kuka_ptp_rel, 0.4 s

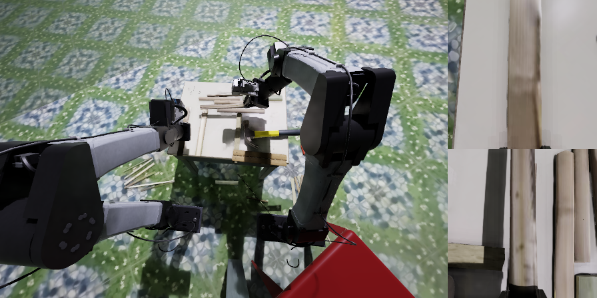R joints 9 129 102 -54 -32 -85, 447 -38 55, 5 55 -84, 99 8 11, 19. L joints 2 89 34 -2 -1 2, 333 216 15, 53 4 -85, 2 -100 -4, 24. Camera 60 -3 560, 34 7 -94, 9 -99 -4

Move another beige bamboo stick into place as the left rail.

R: PTP_REL {A1 11.96, A2 1.48, A3 -3.18, A4 9.28, A5 1.96, A6 14.71}
R: GRIP(0.0)
L: GRIP(0.0)
